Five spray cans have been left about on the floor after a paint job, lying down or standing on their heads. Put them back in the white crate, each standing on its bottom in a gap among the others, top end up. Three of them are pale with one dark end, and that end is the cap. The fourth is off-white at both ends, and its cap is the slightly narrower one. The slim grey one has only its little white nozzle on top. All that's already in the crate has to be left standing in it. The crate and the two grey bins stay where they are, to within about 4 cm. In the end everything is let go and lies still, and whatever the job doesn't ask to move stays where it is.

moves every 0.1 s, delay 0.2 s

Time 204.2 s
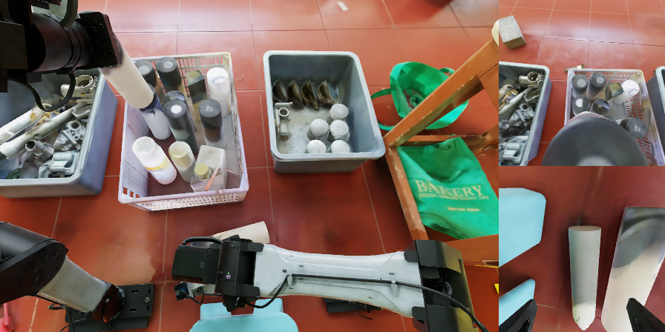C567 R497661250494600496466502594087 L444577337491567574599496515046

R523512507504500490500 L499488501505499500490
R523512507504500490500 L499488501505499500490
R519510506504500491500 L499488501505499500490
R517508506504500492500 L499489501505499500490
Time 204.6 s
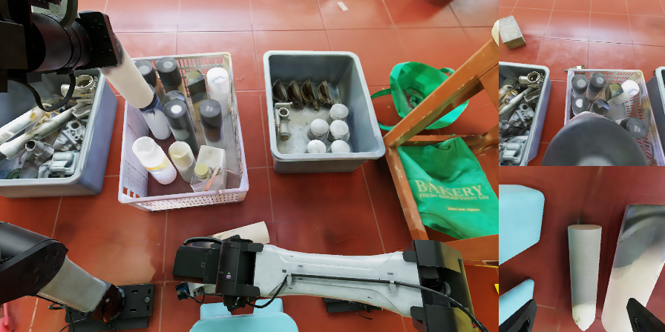C567 R498662250495600496466502594087 L444577337491566574599496515046

R517508506503500492500 L500491501504500500490
R517508505503500492500 L500494501503500499490
R517508505503500492500 L500495499
R517508505503500492500 L500495499
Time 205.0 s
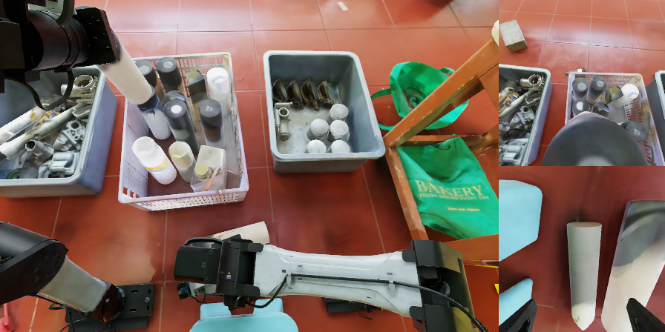C567 R498662251495600497466501594087 L443575338490565576599496516046

R517508505503500492500 L500496499
R517508505503500492500 L500496498
R517508505503500492500 L500496498
R515507504502500493500 L500496498
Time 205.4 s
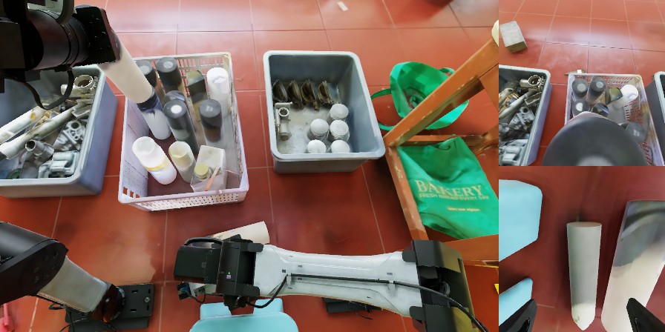C567 R498662251496600497466501594087 L443575338491564576599495516046

R511504503502500495500 L500496498
R506501502 L500496498
R503500501 L500496498
R503500501 L500496498
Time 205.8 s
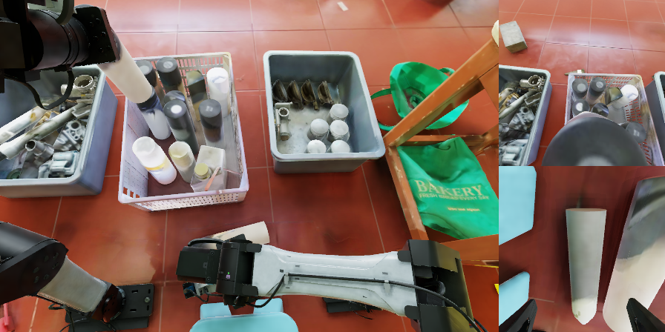C567 R502664252501600499466501594087 L443575338491564576599495516046

R502500500 L500496498
R502500500 L500497498
R502500500 L500497499
R502500500 L500497499
R502500500 L500497499
L500497498
L500497498
L500497499
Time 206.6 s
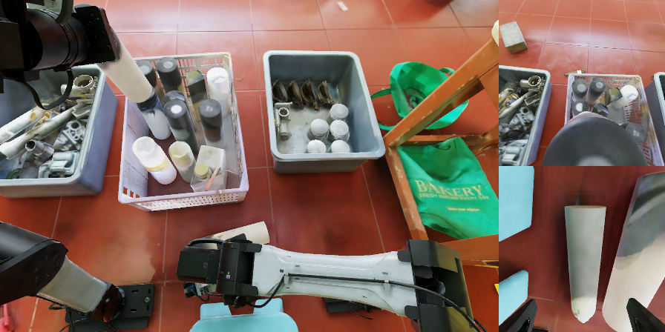C567 R502664252502600500466501594087 L443575338491564576599495516046

L500498499
L500498499
L500498499
L500498499
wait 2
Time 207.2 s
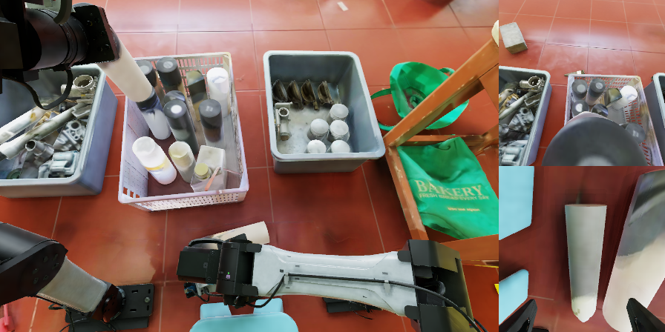C567 R502664252502600500466501594087 L443574338491563577599495516046

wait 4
R498507501499500500470 L501508497496503501490
R496514501498500501469 L502516496492506502490
R495522501498500501484 L502529495488509503490
R492527501 L503542493485511503490
R491527501498499503500 L501548495486509503490
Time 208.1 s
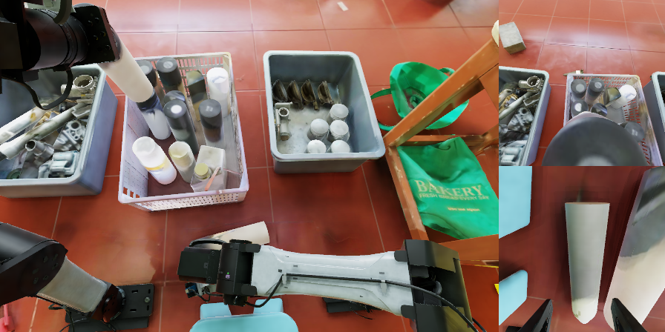C567 R503666252504600500466502594057 L444575337492564576599495514046

R490525501498500504500 L502544500491506502490
R490521501498500505500 L503540505496504501490
R489518500498500505500 L503540508499503500490
R490515500498500505500 L502542508499502500490
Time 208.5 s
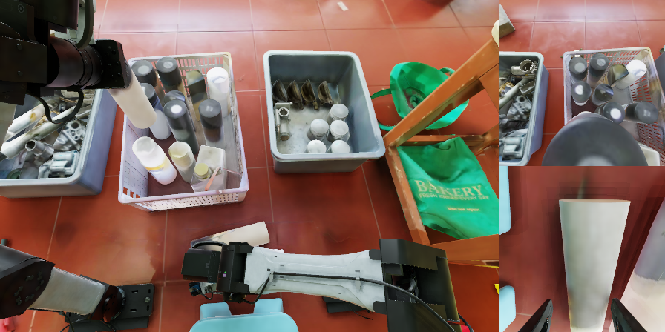C567 R504676252505600499465502594057 L444591335495575566600500508046

R490512500498500504500 L502543509
R492508500498500503500 L502533509
R492505500498500503460 L501533508501502499490
R494503500498500503460 L501535507501502499490
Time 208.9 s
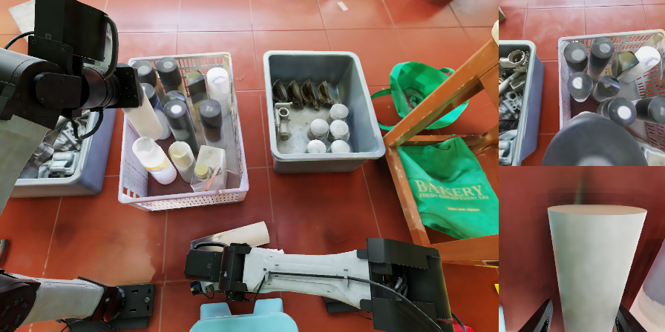C567 R503679252504600499465502594057 L445605336494577563600501507046

R495502500498500502461 L500535505
R495502499498500502467 L499540504499501500490
R496502499498500502466 L500541504
R496502499498500502466 L499534503
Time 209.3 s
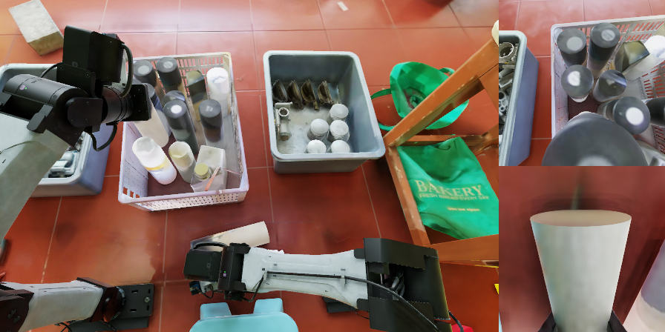C567 R502680252503600500465501594034 L445616337495577563600501507046

R495502499 L499534502
R495502499 L499533503
R495487500 L499533502
R495472500 L498531501
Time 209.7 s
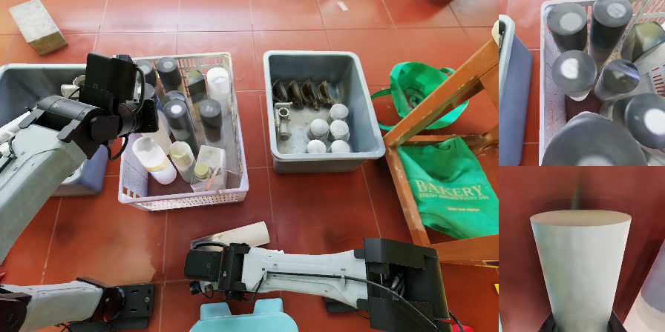C567 R502680252503600500465501594034 L445626337495578563600501507046

R495470500 L499521501
R489459504498505506490 L499515501
R485451508497509509490 L498514501
R484449509496511510490 L498514499
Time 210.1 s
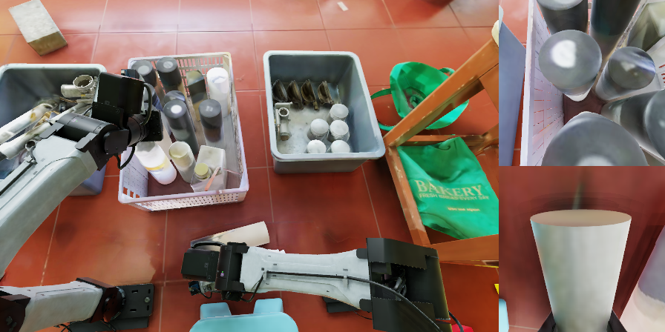C567 R502676252505600499466503594034 L445635337495577564600501507046

R479452513495516513490 L497514497
R478459513494520513490 L497511497
R477465515493523514490 L497510497497501501514
R473467516492525516490 L497509496497501501513
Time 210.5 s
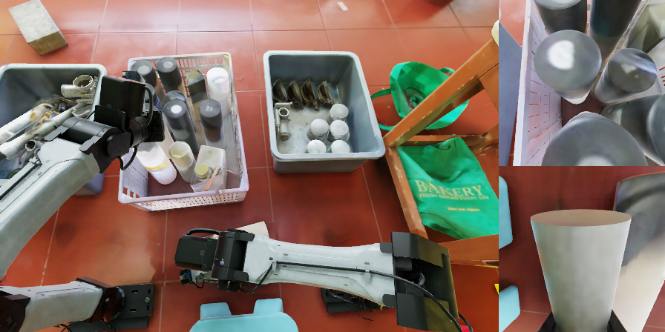C567 R498666256498600496478503598034 L445636338496576565600500507046

R473462512492525517490 L497510496497501501512
R471455509492525519490 L496513493495501501500
R473443504491525520490 L496517491493501502500
R476434500491526520490 L495519490492501502500
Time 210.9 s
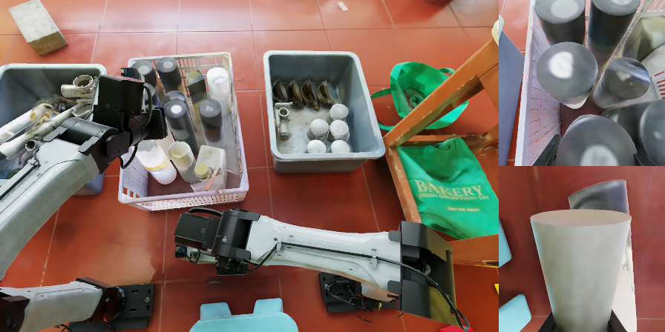C567 R494662261491599492502508600034 L446633340497573568600498507058

R482444499493519517490 L495520490492501502500
R489443498492519515490 L496505483492501502500
R495443499490521513490 L496490477492501502500
R500443499490522513490 L501479470494502503500
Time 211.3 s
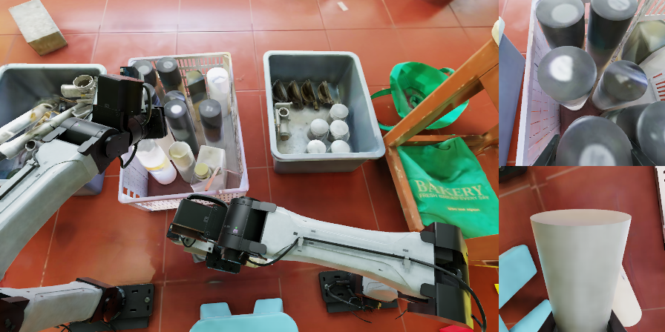C567 R490650261478597490520515597034 L446633340497573569600498507058

R503444497490520513490 L506475466496503505500
R508450494490518513490 L510482462497504506500
R504459495492513511490 L506500469493503507500
R506464497492514511490 L508505470496503508500
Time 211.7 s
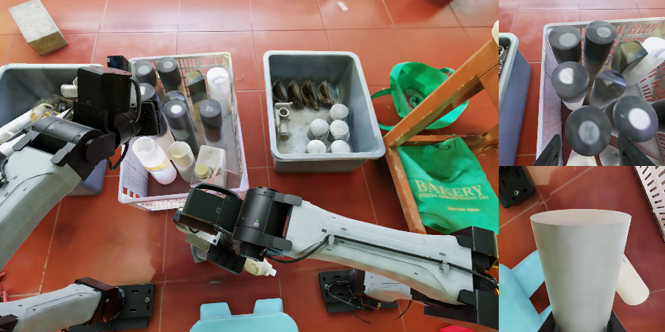C567 R493640261472595487538524589034 L449618334499567574600498503058

R509466498492515510490 L512505470499504509500
R512466498491516511490 L517503467502506510500
R516468502490517510490 L518502466505506511536
R517472505489518509490 L517503469508506512536
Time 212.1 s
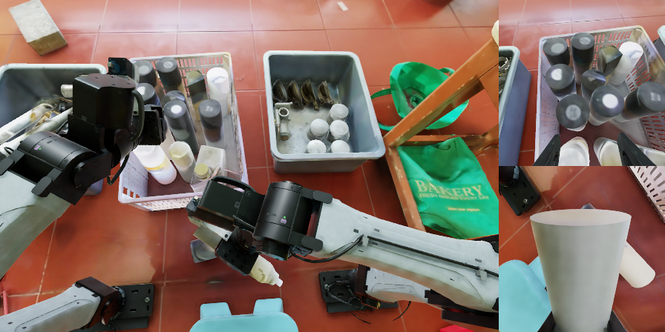C567 R497634261467593485549530582034 L455611325502561579600501497058

R512477506490516509490 L514509476506504512520
R510480509490516509490 L514509476508505513500
R508480512490517509490 L515507476510505514500
R505479512491515510490 L514510478508505514500
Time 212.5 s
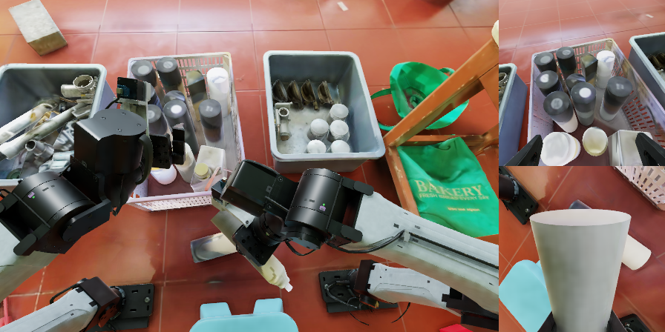C567 R503631264463592483562537569034 L462605316506548587599506490094

R502479515491515510490 L514507478510505514500
R500479517490516511490 L515506477512504514500
R498480515491514511490 L513511479509504514500
R495479518491514511490 L514510476510504515500
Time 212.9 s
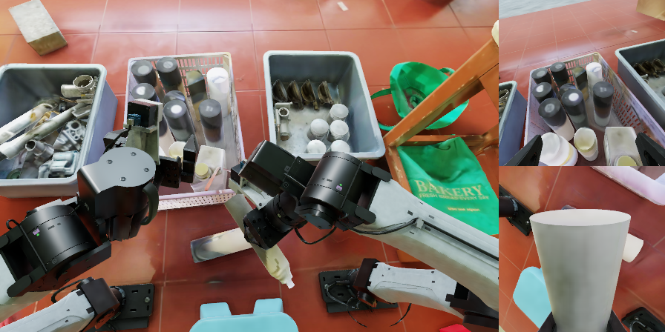C567 R507629271459590482573544553034 L469601307512534593598513483094

R493478519491514511490 L514511474512504516500
R491479517492512511490 L513515476511504516500
R488477521492513511490 L512518473511504517500
R486475521491514512490 L512519471512503518500
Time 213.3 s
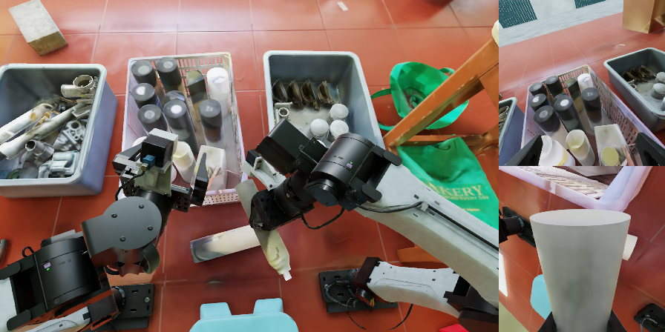C567 R509628277454587482580549536034 L476599297519521596595521476094

R485474521492513512490 L513521471512504518500
R486472521491514512490 L511523469512504518500
R485470520491514512490 L508524468512503518500
R485470518491513512490 L507523469511503517500
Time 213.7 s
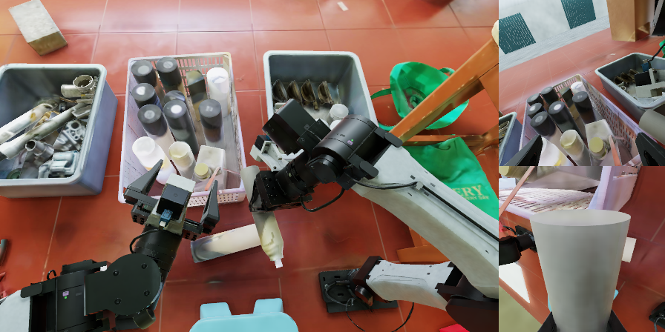C567 R508627284450584481582553519034 L480601287525509597591531474094

R485468518490515512490 L507522467510503518500
R484467519489516512490 L506521466510503519500
R485469516491513512490 L505520472508503518500
R483468517491514512490 L507517472508503518500
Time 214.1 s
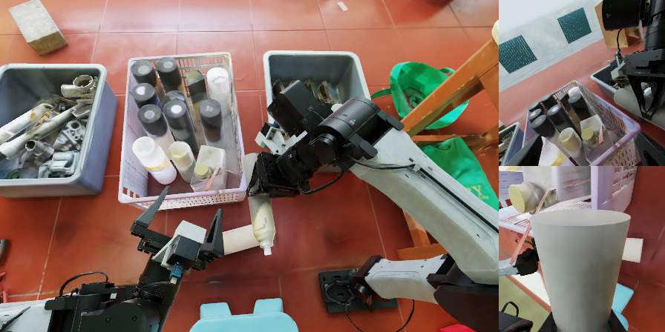C567 R506623290444581482582557500034 L484603274532501595587541471094

R482467517490515512490 L510514471509503519500
R480467518490515512490 L523509470510505521500
R481469518491514512490 L530504476511506522500
R484472513494510512490 L527502485510504520500
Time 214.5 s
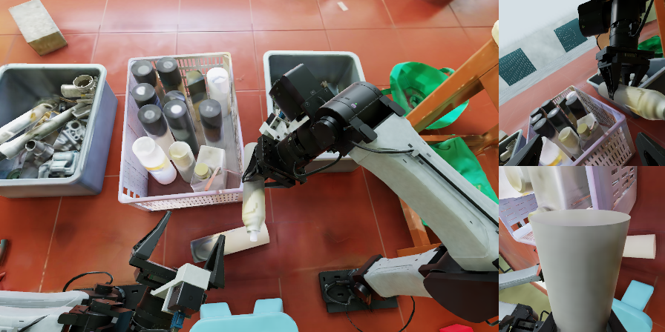C567 R504619295439577483579558482034 L486603264537497593582548469094

R486475509498506511490 L523500500507503515500
R488476507501503511490 L519500510505503510500
R488476506502501511490 L520506515505503510500
R489476506503500511490 L521514514505504512500
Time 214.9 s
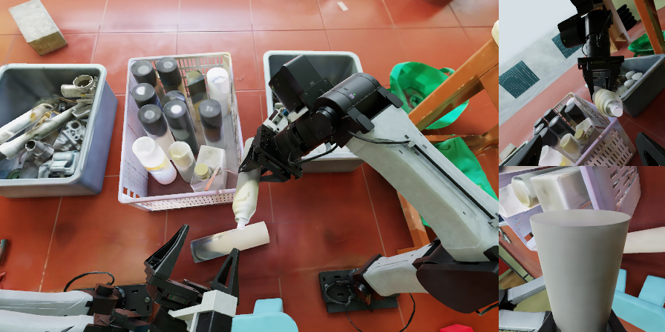C567 R502618297437576483577557470034 L491600263538495593578555471094

R489477506504499511490 L523517510504505513500
R489477506504499511490 L522516507503506512500
R489478506504499510490 L520516506502506511500
R489478506504499510490 L519517506502505511500
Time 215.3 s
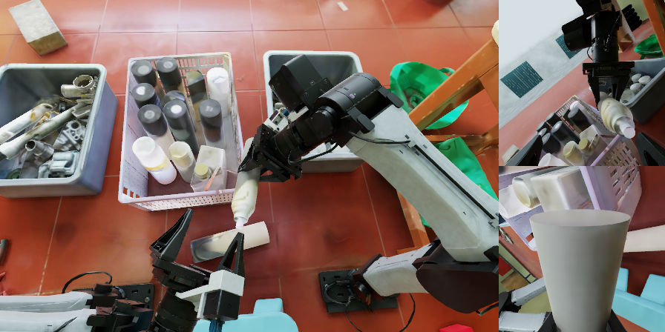C567 R502618297437575483576557469034 L493599268537493593578557473094

R490478506504499510490 L519518506502505512500
R490478506504499510490 L518519507502505512500
R490478506504499510490 L517519506501505511500
R490478506504499510490 L516519503501504511500
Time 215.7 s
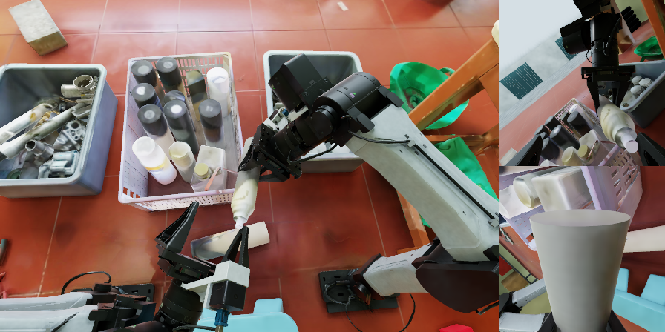C567 R502618297437575483576557469034 L495599271537493592577557473094

R490478505504499510490 L515519500501504511500
R490479505504499510490 L514519499501504511500
R492481505503499509490 L513518499501504511500
R493484504503500508490 L513518499501503511500
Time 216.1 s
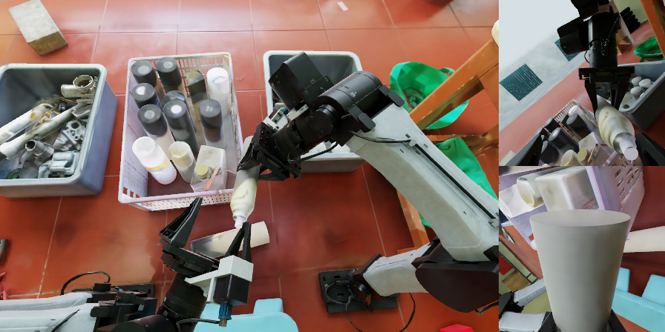C567 R501616298435574483575559470034 L496599272538493592577557473094

R493485504503500507490 L512519500501503511500
R493485504503500507490 L512518500501503511500
R494485504503499507490 L512519500501503511500
R494485503503499507490 L512519500501503511500
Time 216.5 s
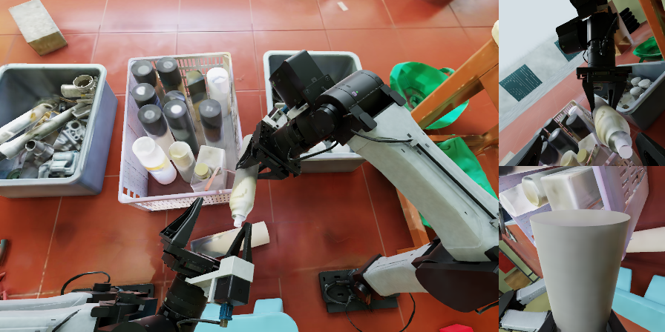C567 R501616298435574483575559470034 L496599272538493592577558472094

R494485504503499507490 L512518500501503511500
R494485503503499507490 L511519500501503511500
R494485503503499507490 L511519500501503511500
R494486503503499507490 L511519500501503511500
R494486503503499507490 L511519500501503511500
R494486504503499507490 L511519500501503511500
R494486504503499507490 L510517500500503510500
R494486504503499507490 L507514499500502507500
R494486503503499507490 L503509500500501504500
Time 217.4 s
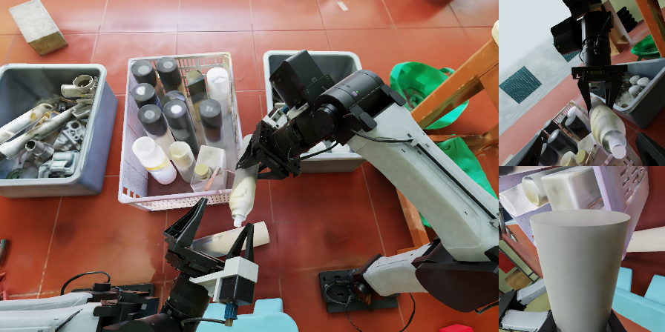C567 R501616298434574483574559470034 L498601272541494591573562471094

R494486503503499507490 L502506500
R494487503503499506490 L501505500
R495488503503500505490 L501505500
R495488503503500505490 L500505500
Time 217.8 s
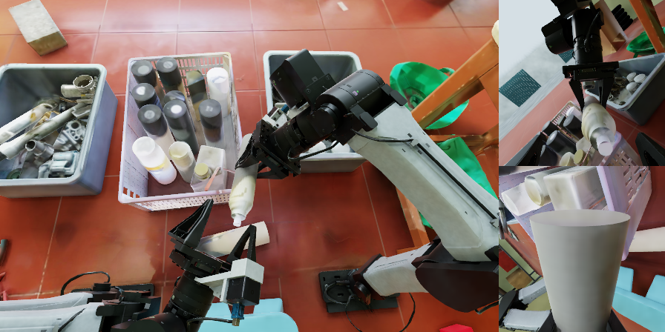C567 R501615298433573483574561470034 L499602271542495591571563471094

R496489503503500505490 L500504500
R496489503503500505490 L500504500
R496489502503500505490 L500504500
R496489502503500505490 L500504500
R496489502503500505490 L500504500
R496490502502500504490 L500504500
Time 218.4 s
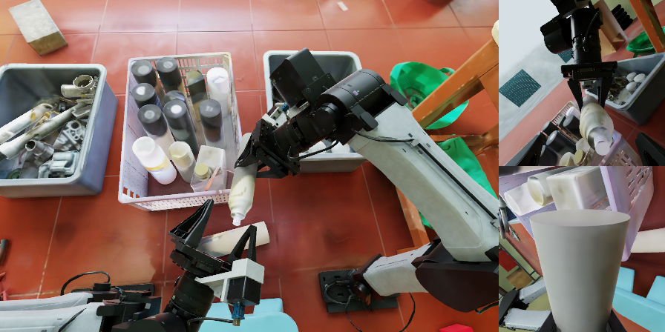C567 R500615298433572484573561470034 L499602271542495591571564471094

R497490501502500504490 L500504500
R497490501502500504490 L500504500
R497490501502500504490 L499503500
R497490501502500504490 L499503500
R497490501502499504490 L499503500
R497490501502499504490 L499503500
R497491501502500504490 L499503500
R498494501502500503490 L499503500
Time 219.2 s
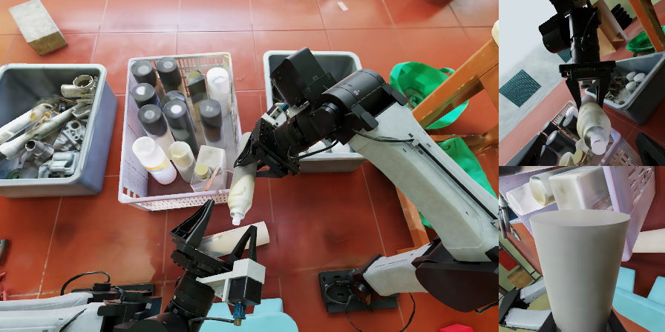C567 R500614299432572484572562471034 L499603271542495591571564471094

R499495501502500502490 L499503500
R499495500 L499503500
R499495500 L499502500
R499495500
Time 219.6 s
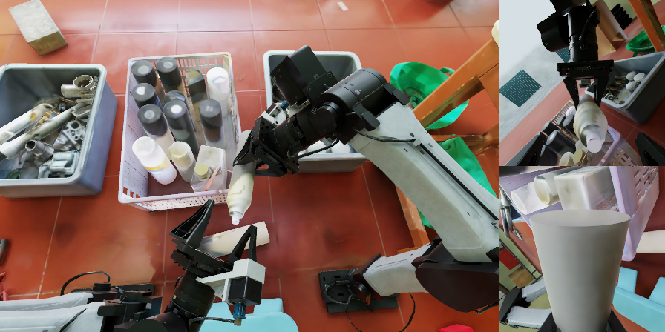C567 R500613299431571484572563471034 L499603271542495591571564471094

R499495500
R499495500
R500495500
R500495500
R500495500 L502501509500500500486
R499495500 L505502518500500500486
R499495500 L508503522500500500492
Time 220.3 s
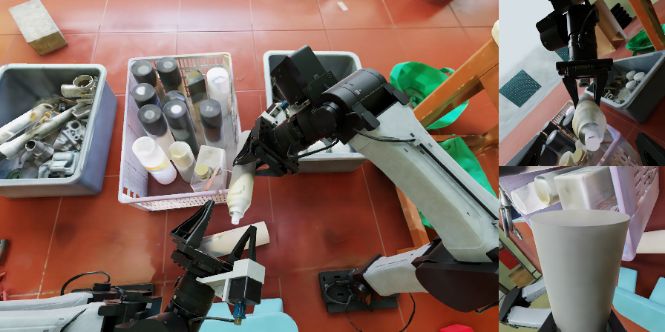C567 R500613299431571484572563471034 L499603272542496591571564471088

R500496500 L512502520
R500496500 L513498515500503499500
R500497500 L512494514500503498500
R500496499 L511490511500503497500
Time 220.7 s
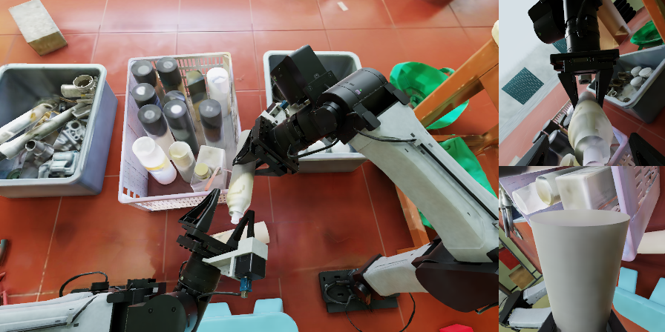C567 R499613299431571485572563471034 L500606279539497592570566473081

R500497499 L511488509500503496500
R500497500 L509488505501503497460
R500497499 L507489502501502497460
R500497499 L505489500501502497460
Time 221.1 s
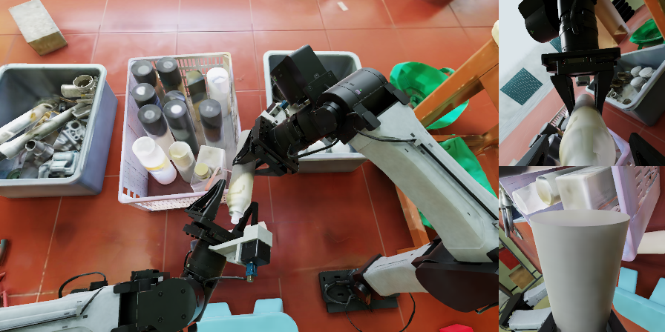C567 R499613299431571485572563471034 L502607283540498592569566472062

R500497499 L505489500501502497460
R499496500 L506491499501503498466
R500496500 L506491499501502498466
R500496500 L506491499501502498466
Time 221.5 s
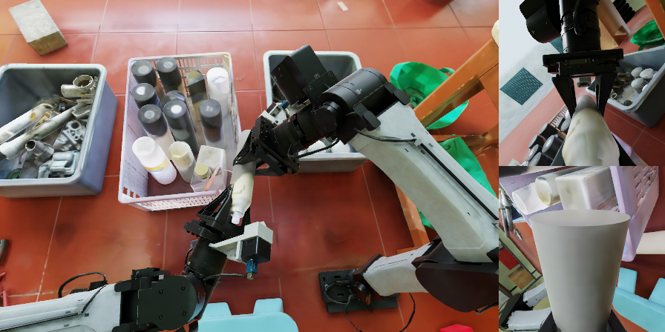C567 R500613299431571485572563471034 L501607283540497592570566472035

R499496499501500502540 L506488499501503497490
R499496499501500502540 L506486499501503496490
R500496499501500502540 L505483499501503494490
R502500499500500499516 L503477499502502491490
R503502499500501498512 L502472499502501489490
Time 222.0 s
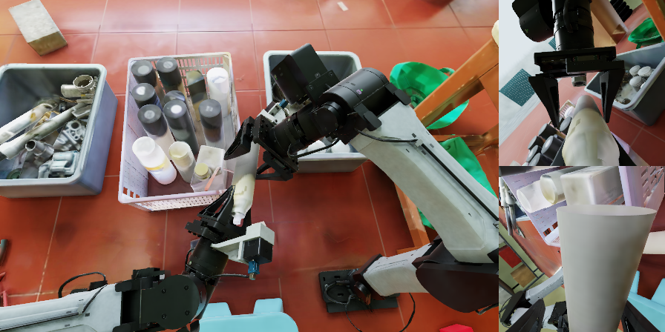C567 R498611299429569485570566472076 L502608283541499591567568471035

R504504500500501497505 L501470499502501488490
R515496502499501497500 L501470499502501488490
R525485504500501497500 L501470499502501488490
R525487503500500496500 L501470500502501488490
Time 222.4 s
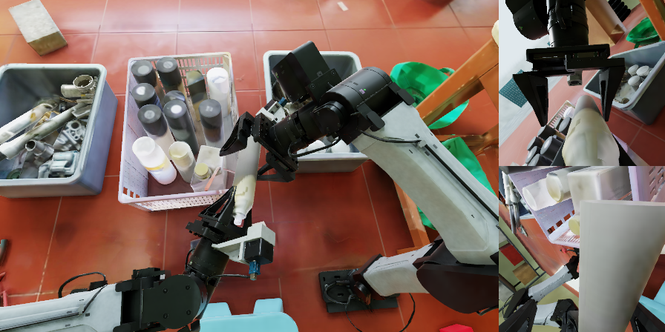C567 R498610299428568485569567472088 L502608283541499591567568470035

R529490499500497495500 L498469503500499487490
R533494495499495493500 L494469507497498486490
R532496496499494493500 L491472509496497487490
R526508493503490492500 L485473513493495487490
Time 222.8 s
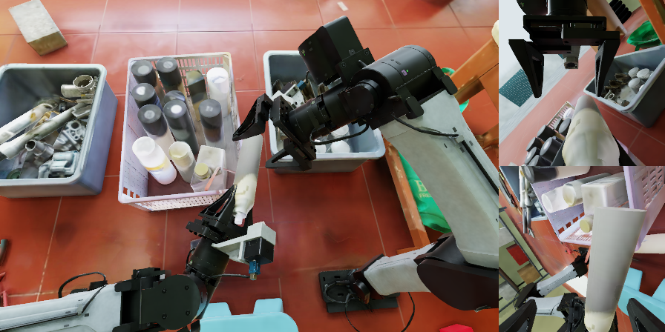C567 R505600302426566490566571475088 L503606283541498591569566470035

R517522487506484492500 L481474516490494486490
R511531483509480491500 L477475518487492486490
R509534482512478491500 L475476519486492486490
R507532480515477492500 L474480517484492486490
